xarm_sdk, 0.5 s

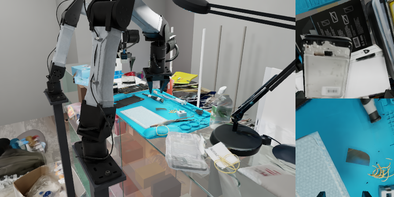R 323 -108 94, 8 20 -98, 94 -34 1, 41. L 351 275 101, -6 -13 -99, -96 28 1, 92. Camera -141 -825 371, 48 81 -34, 86 -51 0
right.set_servo_cartesian([322.8, -108.4, 93.5, 179.4, -12.4, 70.5])
right.set_gripper_position(378)
left.set_servo_cartesian([350.7, 274.7, 101.4, 179.1, -8.3, -106.3])
left.set_gripper_position(846)

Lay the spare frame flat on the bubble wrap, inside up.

right.set_servo_cartesian([360.0, -36.2, 79.1, 178.7, -11.2, 91.3])
right.set_gripper_position(283)
left.set_servo_cartesian([374.5, 283.2, 94.8, 179.0, -5.3, -112.8])
left.set_gripper_position(848)
